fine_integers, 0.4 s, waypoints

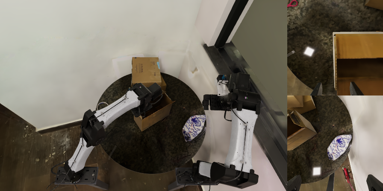R 273 -352 426, 45 2 -89, 0 -100 -2, 95. L 310 -9 259, 17 8 -98, 54 -84 3, 41. Camera -116 -15 1114, 53 -2 -85, 0 -100 2
27265,-35240,42613,-30334,84,-7288,9460,30974,-869,25870,-29719,-8850,-2950,4071

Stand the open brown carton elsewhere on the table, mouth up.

27265,-35239,42614,-30334,84,-7288,9460,32129,-315,18914,-29523,-8549,-2806,4045
